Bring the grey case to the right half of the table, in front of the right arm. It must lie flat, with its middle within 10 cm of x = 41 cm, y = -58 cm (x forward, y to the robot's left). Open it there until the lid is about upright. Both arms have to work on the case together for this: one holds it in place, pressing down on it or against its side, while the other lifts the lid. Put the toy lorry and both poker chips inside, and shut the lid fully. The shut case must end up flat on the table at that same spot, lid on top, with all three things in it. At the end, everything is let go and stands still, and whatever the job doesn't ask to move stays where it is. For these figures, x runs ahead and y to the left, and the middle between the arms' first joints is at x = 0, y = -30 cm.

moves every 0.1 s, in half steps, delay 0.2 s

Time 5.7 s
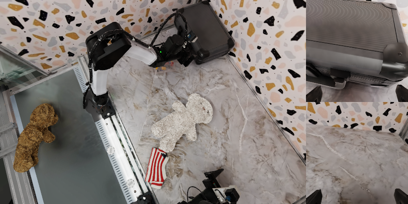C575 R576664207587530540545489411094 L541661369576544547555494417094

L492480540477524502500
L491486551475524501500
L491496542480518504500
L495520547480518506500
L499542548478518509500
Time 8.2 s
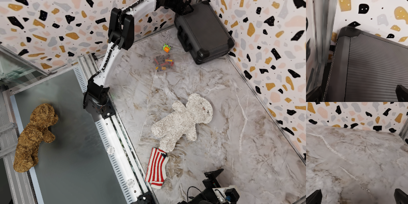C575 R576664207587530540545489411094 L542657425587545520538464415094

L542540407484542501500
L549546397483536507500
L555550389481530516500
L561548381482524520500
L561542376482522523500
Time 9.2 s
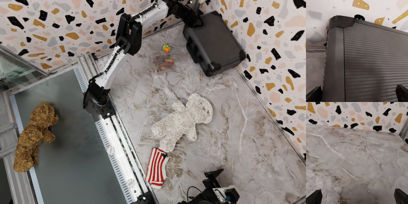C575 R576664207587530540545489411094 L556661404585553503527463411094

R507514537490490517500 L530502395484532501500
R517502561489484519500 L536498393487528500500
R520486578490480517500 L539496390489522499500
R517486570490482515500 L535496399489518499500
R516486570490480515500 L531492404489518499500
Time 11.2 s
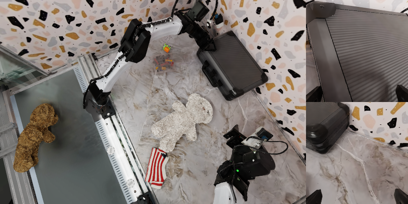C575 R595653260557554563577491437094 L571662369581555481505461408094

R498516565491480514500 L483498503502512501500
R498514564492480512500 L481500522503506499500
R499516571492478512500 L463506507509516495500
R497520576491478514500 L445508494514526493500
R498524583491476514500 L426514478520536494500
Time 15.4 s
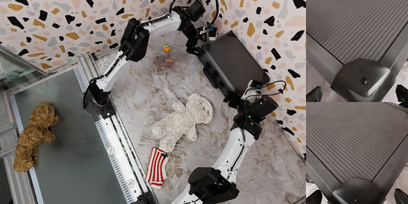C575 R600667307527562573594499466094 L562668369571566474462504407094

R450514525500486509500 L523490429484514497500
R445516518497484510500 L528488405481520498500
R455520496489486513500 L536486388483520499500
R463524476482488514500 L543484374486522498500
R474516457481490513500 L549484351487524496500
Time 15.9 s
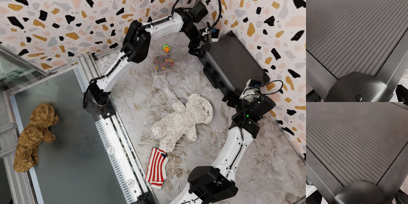C575 R600668306527563573594498466094 L563668367571566474464502407094

R472508466485490513500 L543484359487524496500
R473492463489488510500 L542478352487524494500
R470480461497486507500 L539472350487522494500
R470470457505482504500 L538468347487520494500
R466462475508482502500 L533466365487520494500
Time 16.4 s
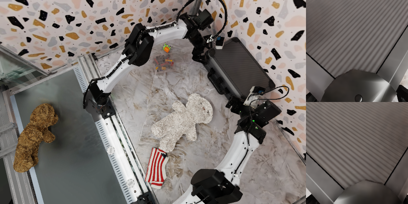C575 R605673294528571565593498463094 L568671355569567473461502408094

R475458474513482500500 L536462364488520492500
R477456474517482497500 L538460365489518490500
R475454464520480496500 L538458361489518490500
R482452454520480496500 L542456352490518489500
R490452451520480496500 L544454348490518489500
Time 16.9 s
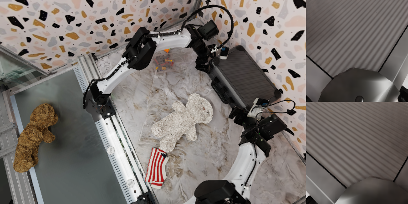C575 R608675280528570565592499461094 L572672342567568471460500408094

R493450454520480494500 L545452351490516489500
R491450458520480494500 L545450355491516487500
R488448461520478494500 L546448362493514486500
R485446462522478495500 L547448365493514486500
R485446462523476493500 L550446364493514483500
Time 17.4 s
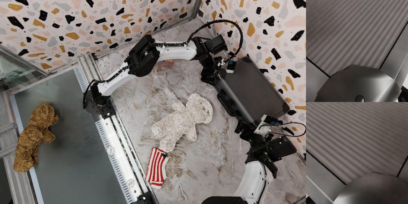C575 R615676265530568567591500459094 L577673326565570469459498409094

R484446464523476493500 L552444363493514483500
R484444464523476493500 L555444362493514481500
R481446465522474495500 L558444364492516479500
R476446466522474495500 L558444364492516479500
R470448470521472499500 L558442364492516476500
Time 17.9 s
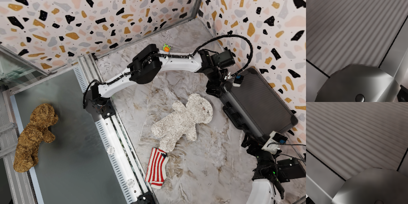C575 R622676248531563571591501459094 L582672307563571469458497409094

R465450472518472500500 L558438359491516473500
R458450495515472501500 L548438381491516473500
R454452494514472502500 L546436380490516471500
R454452489513472504500 L545434373487516467500
R456452477515472505500 L544438361487516467500
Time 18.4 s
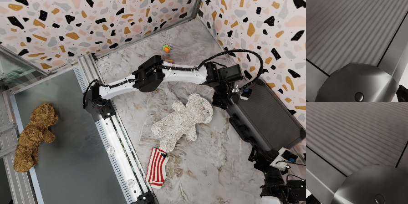C575 R626676235532561572591500459094 L587672295563571468458497409094

R454452489515474505500 L543440374487518467500
R457452484515476505500 L538442365489520468500
R451452481514476507500 L532444364490518471500
R446452474514476507500 L526446357489518472500
R439452464514476507500 L518446347490518475500
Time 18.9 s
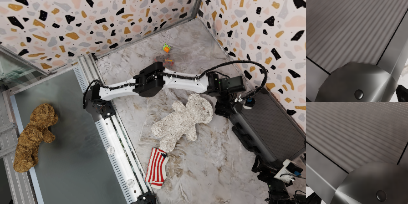C575 R628676223531560573592501460094 L589672283565569468458498409094

R439452484514478507500 L517444366490518475500
R432456485516476508500 L515442367490516475500
R422456487518476509500 L511436370489516472500
R411458482519474511500 L507430364486514469500
R403458476519476511500 L497426352482516463500
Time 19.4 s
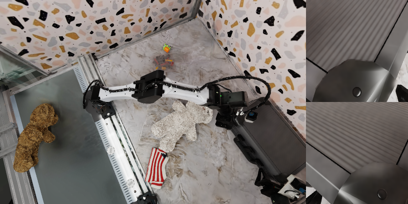C575 R628675211532560573592500460094 L588672271565569468457498410094

R411460495519476511500 L494424369482518467500
R410460499521478512500 L485414364479520465500
R419464521521476512500 L493408386480518468500
R404464516522476515500 L475410381478520467500
R413462525523478513500 L479410390481520471500
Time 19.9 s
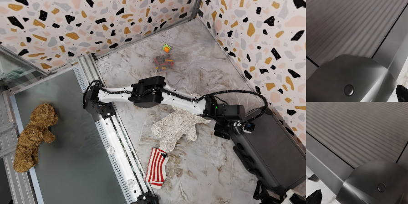C575 R623674199532560573592499460094 L586674260569565469458501409094

R400462514524478516500 L466412377480522468500
R411462524522480515500 L477410387481522471500
R397462520524480516500 L461412382480522473500
R408462529524480514500 L474410392481522475500
R394462522526480515500 L458412384483522476500
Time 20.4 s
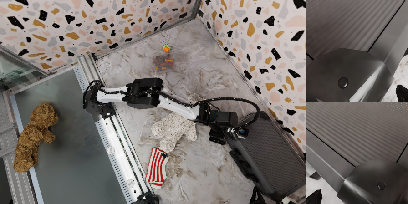C575 R617674193531561573592500461094 L580675254571563468458501409094

R384462520526480515500 L447410379481522475500
R390462530528478516500 L454410387481522475500
R385462527527480517500 L449406385480522477500
R403462540528480516500 L471404398479522474500
R385462536527480517500 L458402398479520474500
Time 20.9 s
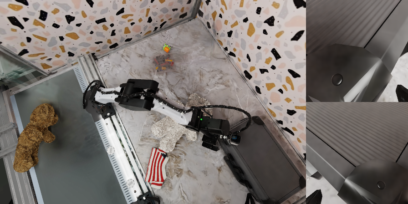C575 R608674187531561573592500461094 L571676248570564468458501409094

R375464529529482518500 L448400391478522472500
R385462536529482518500 L457400395478522472500
R382464530529482518500 L453398393478522472500
R379464526527484517500 L453396393476520471500
R388464535529482518500 L463396402476520471500
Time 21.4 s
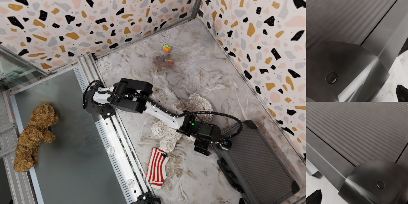C575 R600673182530561573592500461094 L562676244569565468458501409094

R380464529529484518500 L457394400476518471500
R378468524529486518500 L456392397474518470500
R387466532529486518500 L467392407474518470500
R384466529528488520500 L463390402474518470500
R381468525528488520500 L460390403473516469500
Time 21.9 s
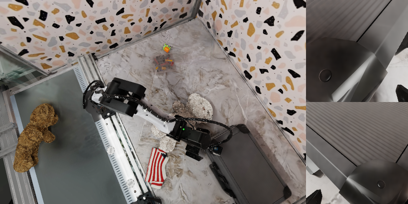C575 R589673177529562573593500462094 L551677238568566468457501410094

R391468532528488520500 L470390410473516467500
R394468531530494521500 L472388409473516469500
R400470532528496520500 L477388414473516469500
R401472535528498520500 L483390421473514469500
R412472536528498520500 L485392424475514468500
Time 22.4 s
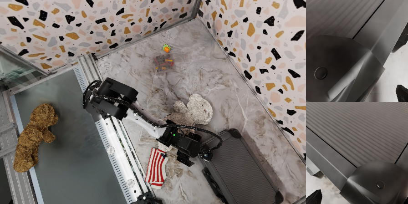C575 R580673172530562573593499462094 L542677234567567468456501410094

R439472531523498511500 L506400450479506470500
R458470528520496505500 L525404472482500469500
R468470525517496501500 L535408488483494470500
R471472524516496503500 L535408488485494471500
R474474517516498503500 L532412498487494472500
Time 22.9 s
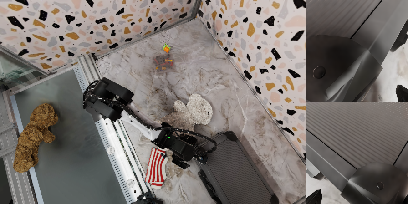C575 R577672171533561572592498461094 L538677231567567468455502411094

R478478509515500505500 L529416505486492473500
R482478505513500504500 L527420508488492474500
R485478504513500506500 L525426512489492477500
R484484501512500508500 L522438515492492480500
R480490499511502510500 L519446520493492483500
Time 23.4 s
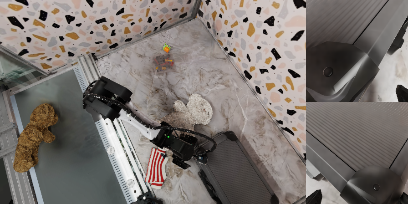C575 R579669170535559573592493462094 L538674232570564467456502410094

R478496500512502512500 L519450525494490484500
R477498502511502514500 L521450526494490484500
R475498506513500515500 L524448520494492484500
R473500509513500515500 L524446514493492483500
R470500512513500515500 L525444512493492481500
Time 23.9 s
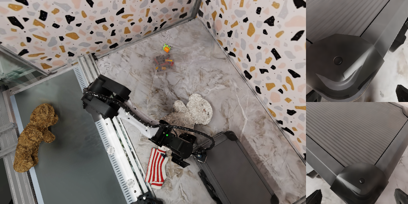C575 R581668168537559572592490461094 L537675234569564468457502410094

R469500514512500517500 L524444509493492481500
R469500514512500517500 L524444509493492481500
R469500514512500517500 L524444509493492483500
R472500511513500515500 L523450509494494484500
R477500511510502511500 L516468508496496489500
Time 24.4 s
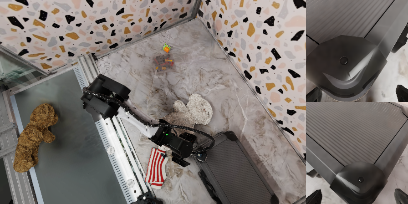C575 R580668168536559573592492461094 L538672234572562468458502409094

R482502509508500511500 L507488503
R488504507505500507500
R491502505 L498506499
R496504503 L498506499
R497504501 L498506499
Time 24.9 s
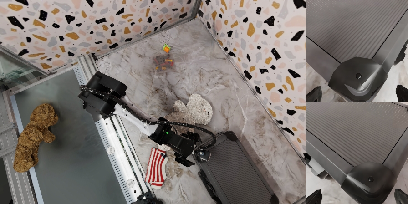C575 R577668169533557575592498461094 L541667235576557469460503408094

L498506499
L498506499
L498506499
L498506499
L498504499
L498504499
R507500499498508499500 L498506504501486503500
R510500498499518497500 L498508508500472504500
R508496502499522497500 L497508505500458504500
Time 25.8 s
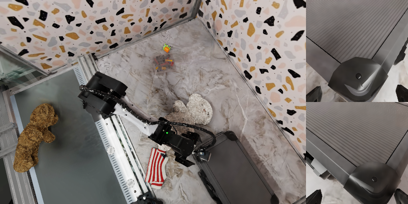C575 R576669170533557575592500460094 L541667236577557471462503408094

R511484501496524494500 L494508499500450504500
R515476501495524491500 L493506492500446504500
R513480500495524491500 L495508493500444504500
R507484503496522494500 L501514483500450504500
R505486509497520496500 L508518470500456504500
